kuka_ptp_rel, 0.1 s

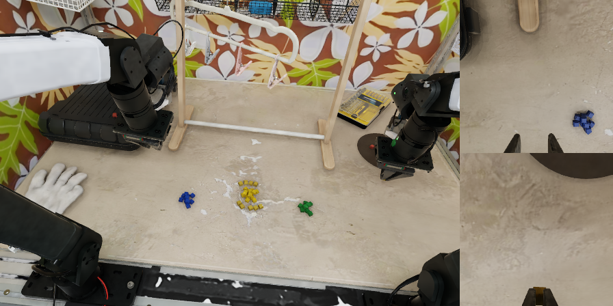R joints 3 86 56 -52 3 14, 277 -297 68, 12 -4 -99, -19 -98 1, 7. L joints -18 75 58 -58 -4 -11, 258 232 123, 26 -1 -96, -11 -99 -2, 23. Camera -162 38 539, 70 4 -71, 9 -100 3

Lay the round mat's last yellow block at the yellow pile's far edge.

R: PTP_REL {A1 2.46, A2 -1.38, A3 -1.69, A4 0.37, A5 -0.16, A6 -0.85}
R: GRIP(1.6)
L: PTP_REL {A1 1.07, A2 -0.02, A3 -0.03, A4 0.11, A5 0.67, A6 2.08}
L: GRIP(24.0)
